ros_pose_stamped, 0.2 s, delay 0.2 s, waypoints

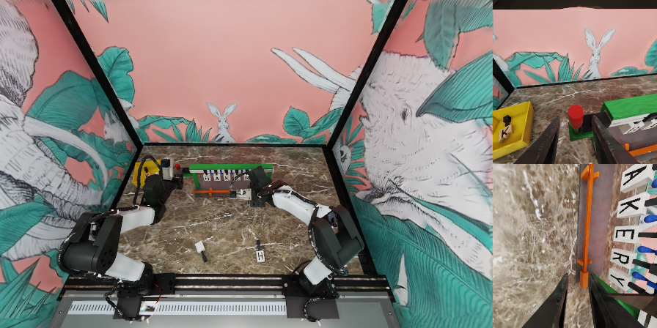R 333 -86 116, 43 28 -86, 89 3 46, 30. L 428 246 179, 97 -14 -19, -14 -99 0, 46. Camera -118 -55 897, 63 -1 -78, 0 -100 1
right_pose: {position: {x: 0.3330, y: -0.0859, z: 0.1158}, orientation: {x: 0.648, y: 0.713, z: 0.258, w: 0.068}}
right_gripper: {position: 0.0295}
left_pose: {position: {x: 0.4276, y: 0.2457, z: 0.1792}, orientation: {x: 0.769, y: -0.055, z: 0.635, w: 0.046}}
left_gripper: {position: 0.0459}

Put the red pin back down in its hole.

right_pose: {position: {x: 0.3329, y: -0.0859, z: 0.1156}, orientation: {x: 0.648, y: 0.714, z: 0.255, w: 0.072}}
right_gripper: {position: 0.0294}
left_pose: {position: {x: 0.4012, y: 0.2497, z: 0.1897}, orientation: {x: 0.768, y: -0.054, z: 0.636, w: 0.046}}
left_gripper: {position: 0.0458}
